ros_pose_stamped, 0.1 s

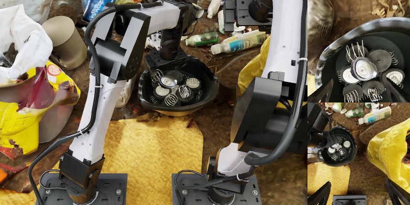R 272 -217 362, 47 -1 -88, 1 -100 1, 92. L 400 -40 95, 13 7 -99, 43 -90 -1, 87. Camera -250 -2 754, 62 0 -79, 0 -100 1
right_pose: {position: {x: 0.2723, y: -0.2174, z: 0.3617}, orientation: {x: 0.970, y: 0.007, z: 0.241, w: 0.005}}
right_gripper: {position: 0.0918}
left_pose: {position: {x: 0.3998, y: -0.0403, z: 0.0948}, orientation: {x: -0.973, y: -0.218, z: -0.070, w: 0.023}}
left_gripper: {position: 0.0869}

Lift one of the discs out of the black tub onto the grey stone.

right_pose: {position: {x: 0.2723, y: -0.2174, z: 0.3618}, orientation: {x: 0.970, y: 0.007, z: 0.242, w: 0.005}}
left_pose: {position: {x: 0.3994, y: -0.0483, z: 0.0768}, orientation: {x: -0.956, y: -0.282, z: -0.077, w: 0.027}}
left_gripper: {position: 0.0872}
